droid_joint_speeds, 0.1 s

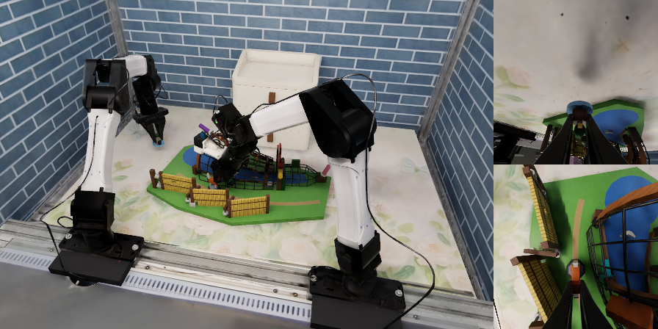R joints 54 108 72 -26 -9 -16, 243 70 76, 14 46 -87, 95 -31 -1, 10. L joints 7 137 120 -85 10 -41, 416 330 69, -17 -19 -97, 75 -66 0, 19. Camera -467 -153 704, 77 15 -62, 20 -98 0

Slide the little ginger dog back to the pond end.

[0.04, 0.10, 0.13, -0.02, 0.04, 0.08, 1.00, 0.00, 0.00, 0.00, 0.00, 0.00, 0.00, 1.00]
